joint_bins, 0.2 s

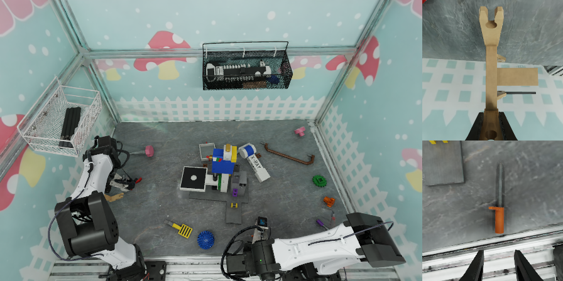R joints 93 81 46 -62 24 106, 58 -115 66, 41 -10 -91, -19 -98 2, 36. L joints 16 90 70 -62 -34 104, 261 477 142, -5 56 -83, -100 -10 0, 20. Camera -121 48 892, 63 -1 -77, -1 -100 0

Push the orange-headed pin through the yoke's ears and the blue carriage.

124 129 123 136 129 125 96 128 128 128 128 128 128 0
